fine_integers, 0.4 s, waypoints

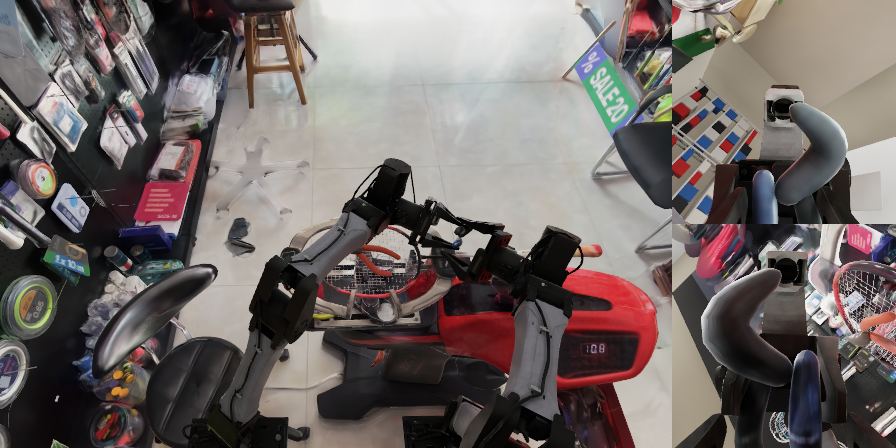R 329 -227 1213, 71 67 -24, -58 35 -74, 74. L 344 -240 1194, -42 -90 -11, 60 -37 71, 44. Camera -90 4 1902, 55 1 -83, -1 -100 -2
32853,-22685,121253,-13141,12545,-737,7422,34412,-23957,119417,17368,2931,-9010,4444

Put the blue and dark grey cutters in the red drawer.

32243,-22453,121870,-13014,12556,-498,7388,34413,-23957,119417,17365,2914,-9030,0
